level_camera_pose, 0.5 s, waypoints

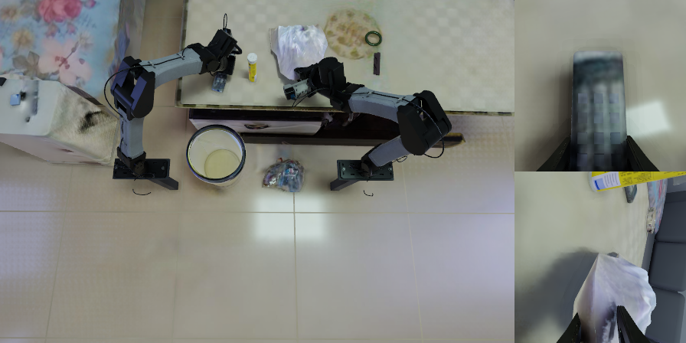R 152 871 554, -54 52 66, -25 -85 46, 29. L -122 928 637, 12 82 55, 97 4 -26, 46. Camera 1409, 0 98 21, 100 0 0
R538718389446552566475415546029 L469732409512582555597504474046

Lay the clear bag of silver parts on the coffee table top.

R538718389446552566475415546000 L470731408514582555597501474000
